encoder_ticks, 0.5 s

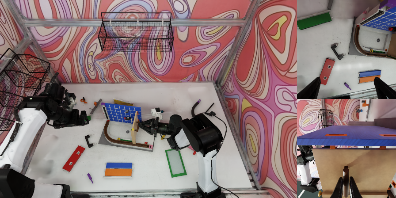R joints 22 118 37 80 -59 89, 325 -23 123, 18 98 0, 0 0 -100, 9. L joints -2 81 80 -73 10 -3, 288 262 210, 26 -19 -95, -1 -98 19, 86. Camera -120 -59 872, 64 -1 -77, -1 -100 0
2299,3394,2475,2954,1380,3066,9,2027,2969,2957,1213,2163,2009,86

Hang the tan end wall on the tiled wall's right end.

2298,3394,2484,2940,1389,3064,0,2027,2969,2957,1213,2163,2009,86
